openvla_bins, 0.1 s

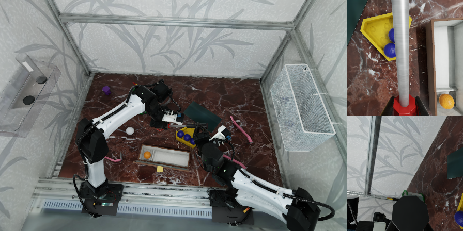R 111 50 845, -16 -76 63, 33 56 76, 19. L -33 50 911, 36 54 76, -22 84 -50, 23. Camera 972, 0 -51 -86

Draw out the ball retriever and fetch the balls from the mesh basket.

128 128 128 128 128 128 0 128 128 127 128 128 128 0
